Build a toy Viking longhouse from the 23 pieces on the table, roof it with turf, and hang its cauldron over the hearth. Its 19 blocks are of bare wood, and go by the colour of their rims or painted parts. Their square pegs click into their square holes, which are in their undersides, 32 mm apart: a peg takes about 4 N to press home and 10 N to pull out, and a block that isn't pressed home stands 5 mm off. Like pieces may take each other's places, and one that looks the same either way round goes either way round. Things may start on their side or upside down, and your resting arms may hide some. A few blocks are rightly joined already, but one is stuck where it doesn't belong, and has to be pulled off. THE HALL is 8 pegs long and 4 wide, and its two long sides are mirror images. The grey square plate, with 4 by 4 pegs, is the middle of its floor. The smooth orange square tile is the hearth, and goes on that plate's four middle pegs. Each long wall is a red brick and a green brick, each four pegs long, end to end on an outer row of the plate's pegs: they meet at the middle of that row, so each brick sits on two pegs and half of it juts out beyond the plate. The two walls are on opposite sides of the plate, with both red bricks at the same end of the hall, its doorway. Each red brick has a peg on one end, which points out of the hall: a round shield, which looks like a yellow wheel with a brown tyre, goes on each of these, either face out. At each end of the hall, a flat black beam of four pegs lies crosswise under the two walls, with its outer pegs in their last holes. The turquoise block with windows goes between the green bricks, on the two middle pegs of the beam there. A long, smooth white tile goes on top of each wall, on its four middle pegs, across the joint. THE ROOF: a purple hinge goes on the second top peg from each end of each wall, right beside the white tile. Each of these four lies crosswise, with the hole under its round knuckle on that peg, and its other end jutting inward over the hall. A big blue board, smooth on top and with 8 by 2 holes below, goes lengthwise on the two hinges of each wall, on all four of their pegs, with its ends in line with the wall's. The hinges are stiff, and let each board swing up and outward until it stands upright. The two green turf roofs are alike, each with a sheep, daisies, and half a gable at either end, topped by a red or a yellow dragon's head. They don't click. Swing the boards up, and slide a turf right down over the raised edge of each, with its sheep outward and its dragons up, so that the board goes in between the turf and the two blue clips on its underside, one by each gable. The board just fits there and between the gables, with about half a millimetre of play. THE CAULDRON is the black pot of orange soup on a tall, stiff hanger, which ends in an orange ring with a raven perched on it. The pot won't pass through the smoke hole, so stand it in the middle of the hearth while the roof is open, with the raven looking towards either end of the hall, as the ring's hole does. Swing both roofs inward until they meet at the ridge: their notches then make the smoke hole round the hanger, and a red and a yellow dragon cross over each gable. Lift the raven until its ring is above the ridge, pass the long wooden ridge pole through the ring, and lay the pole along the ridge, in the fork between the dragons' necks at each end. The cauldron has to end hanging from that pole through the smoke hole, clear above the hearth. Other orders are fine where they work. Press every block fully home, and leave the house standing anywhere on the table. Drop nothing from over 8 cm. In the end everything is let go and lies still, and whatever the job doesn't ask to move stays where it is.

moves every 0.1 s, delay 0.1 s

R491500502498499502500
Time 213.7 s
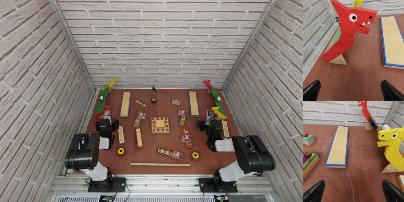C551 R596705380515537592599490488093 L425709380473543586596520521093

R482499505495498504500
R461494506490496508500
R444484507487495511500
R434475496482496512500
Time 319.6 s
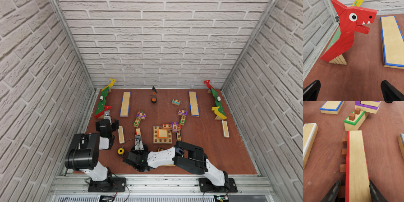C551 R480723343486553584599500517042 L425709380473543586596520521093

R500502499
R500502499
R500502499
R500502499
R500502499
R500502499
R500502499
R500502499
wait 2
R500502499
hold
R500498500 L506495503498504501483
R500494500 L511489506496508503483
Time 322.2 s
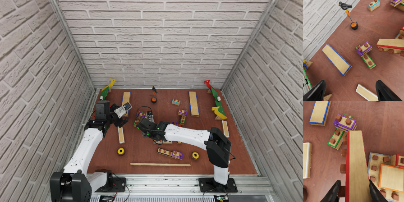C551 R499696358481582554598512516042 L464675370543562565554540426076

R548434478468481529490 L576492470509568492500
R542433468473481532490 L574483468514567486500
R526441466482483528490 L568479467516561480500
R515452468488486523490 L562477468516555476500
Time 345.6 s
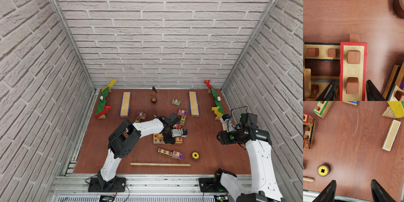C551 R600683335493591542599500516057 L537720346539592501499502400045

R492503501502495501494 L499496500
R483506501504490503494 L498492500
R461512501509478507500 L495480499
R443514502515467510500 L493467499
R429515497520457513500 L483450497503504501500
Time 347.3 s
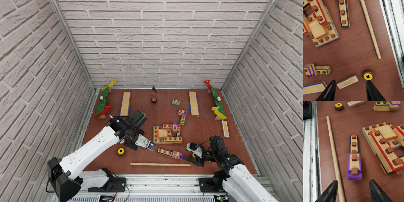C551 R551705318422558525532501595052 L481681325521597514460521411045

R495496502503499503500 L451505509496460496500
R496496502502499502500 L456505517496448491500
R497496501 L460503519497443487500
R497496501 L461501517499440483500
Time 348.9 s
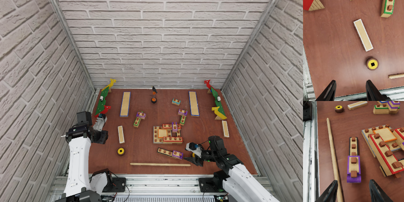C551 R550705319421556526531500595052 L433684337506592538598502480045

R498497501 L504497501504500498500
R498497501 L504497501504500498500
R499497501 L504497501504500498500
R499497501 L503497501504500498500
R499497501 L503497501504500498500
R499497501 L503497501504500499500
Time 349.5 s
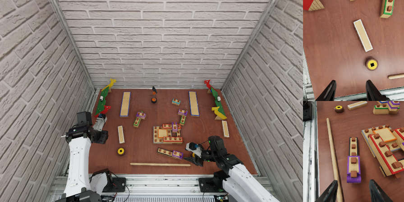C551 R550705319421556526531500595052 L433684337506592538598501481045

R499497501 L503497500503500499500
R498497501 L503497500503500499500
R498498500 L503497500503500499500
R499498501 L503497500503500499500
R499498500 L503497500503500499500
L503497500503500499500
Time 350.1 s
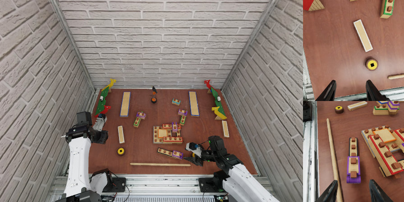C551 R549705319421556526531499595052 L433684337506592539598501481045

L503497500503500499500
L502497500503500499500
L502498501
hold
hold
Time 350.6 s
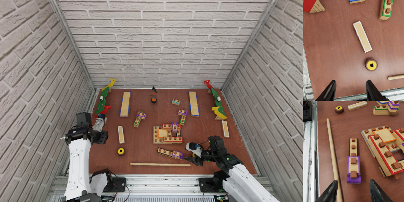C551 R549705319421556526531500595052 L433683336507591541598501481045

hold
R497504502
R494510503
R492518504
R492524505
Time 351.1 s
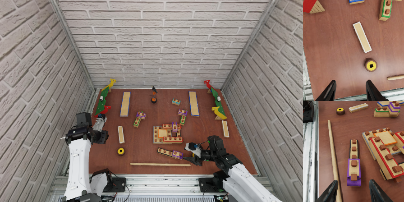C551 R548705319420554525529499596052 L434683337507591541598501481045

R493522508501503499500
R495515511503504499500
R496511512504504499500
R498509512504504499500
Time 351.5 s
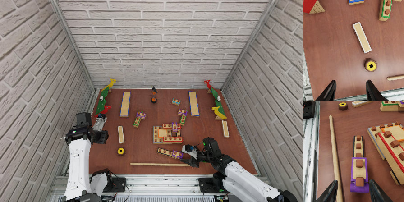C551 R545712318419555522527502596052 L434683337507591541598501481045

R498511509503504499500
R499512508502504499500
R499511507502503498500
R500509508502504498500
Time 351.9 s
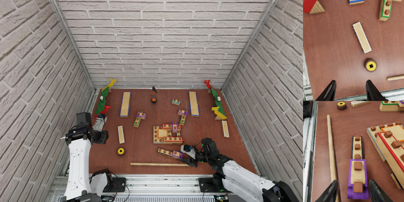C551 R543714320419554522528502596052 L434683337507591541598501481045

R500508507503503498500
R501507505502503498500
R502506505502503498500
R503505504502503498460
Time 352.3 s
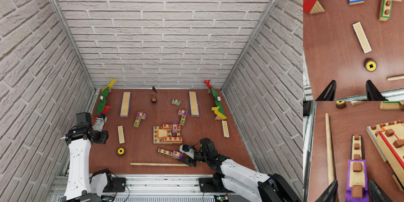C551 R542716320419554523528501596052 L434683337507591541598501481045

R504506503501503498460
R504507502500503498466
R504507502500503498469
R504507502500503497469
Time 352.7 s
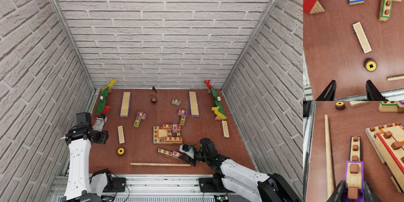C551 R542715321419553524528500596031 L434683337507591541598501481045

R505507501500503497469
R505507501500503497490
R505507501500503497490
R505507501499503497490
R504507501499503497490
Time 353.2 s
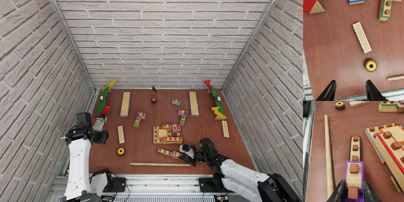C551 R542715321419553524528500596031 L434683337507591541598501481045

R504507501499503497490
R504507501499503497490
R505507501500502497490
R505507501500502497490
R505507501500502497490
R505507501500502497490
R504507501500502497490
R505507501500502497490
R505507501500502497490
R505507501500502497490
R505507501499502497490
R504507501500502497490
R504507501500502497490
R504507501500502497490
R504507501500502497490
R504507501500502497490
R504507501500502497490
R505507501500502497490
R505507501500502497490
R504506501500502497490
R504507501500502497490
R504504501499502497490
R504500501499502497490
R504492501499502497490
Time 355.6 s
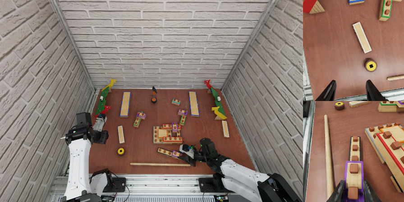C551 R542715321419553524529500596031 L434683337507591541598501481045

R504484501499502497490
R503472503
R501464504
R499455505499502500490
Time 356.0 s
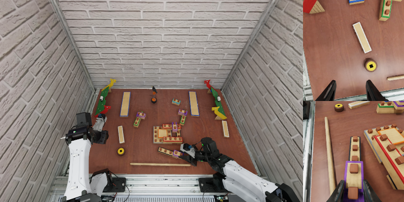C551 R543710321420554525530499595031 L434683337507591541598501481045

R499451505498503501490
R495440510498507504490 L499491502501500500530
R492431514498509508490 L498481505501500500530
R489421517497512512490 L497457511503500501517
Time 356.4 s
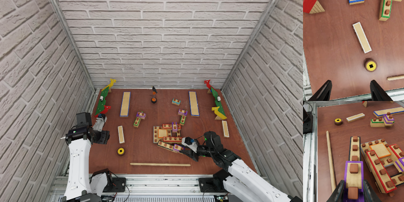C551 R541693324419551528532499595031 L434683337507591541598501481066

R489415520497514516490 L496435517506500501500
R494421523500516514490 L496419516507500502500
R501429527503517511490 L497416511506500501500
R519458538512522496490 L503425510505499498500
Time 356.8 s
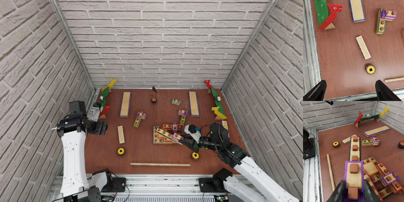C551 R538669329416539538542502591031 L432662344505587549598505481075

R533483550519526484490 L508436511504497495500
R553507556523528467490 L523460524503494487500
R568519560526530456490 L535476538504492480500
R580518554525528446490 L550492550503489472500
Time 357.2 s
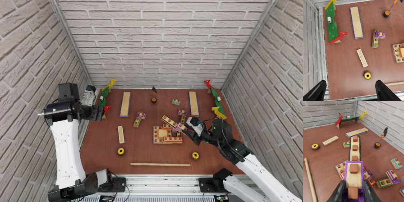C551 R546666341433544560559483579031 L434641351507582557599503484075

R586514547523525441490 L557494559504486467500
R580508540519521442490 L566491561505485464500
R572501536516518445490 L571490560505485462500
R537490540516511459490 L577492552501486461500
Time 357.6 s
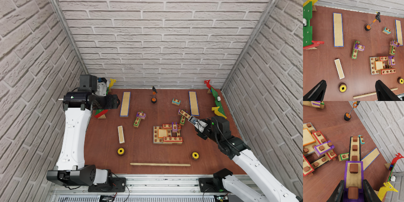C551 R568675355477557579553439559031 L454642366526578557596474492075

R507478547520506472490 L581493546498487460500
R471467552525501488490 L586493538495489460500
R446456553529497500490 L588492530493490460500
R433450548532496509490 L583498522491492463500
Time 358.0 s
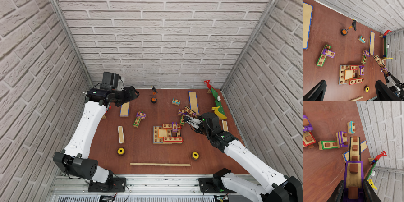C551 R567679365494554584532422553031 L480644376546568557581442503075

R429446544533497515490 L578504517490493466500
R428446533532497519490 L558520515493494474500
R428447526530497522490 L544533515496495481500
R432450515528498524490 L529533518499496487500
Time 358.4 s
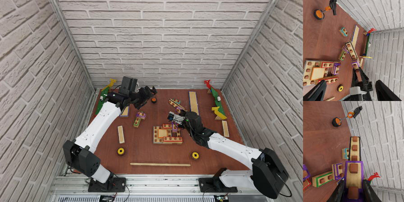C551 R543677375481537591531414541031 L502651378562560551562423515075

R435452509526499526490 L522523520503497491500
R452456505522500524490 L519506522506498493500
R467458504518502522490 L517499519507499495500
R486459506514504518490 L514496515506499497500
